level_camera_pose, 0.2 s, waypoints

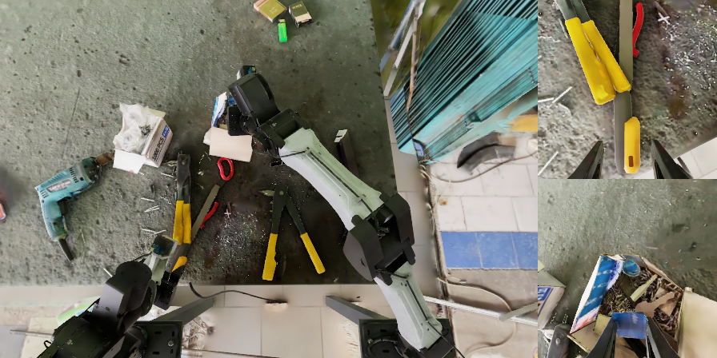R -76 652 366, -40 74 54, 92 33 22, 28. L -225 702 5, 22 84 50, 92 0 -40, 45. Camera 751, 0 96 29, 100 0 0
R481663342460574554592533522028 L444676251522584550592500460045

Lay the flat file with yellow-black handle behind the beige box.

R480665341461575553592533522025 L444675252522582553592500461050
